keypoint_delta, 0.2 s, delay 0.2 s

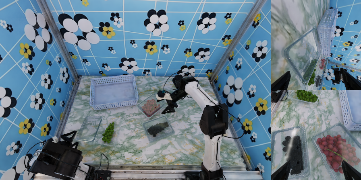R 166 761 467, -69 70 -19, -19 8 98, 94. L -337 807 280, 34 37 86, 10 -93 36, 89. Camera 900, 0 79 62, 100 -1 0

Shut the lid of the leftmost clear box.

R500500500501500496499500504 L503522495493503504497509494
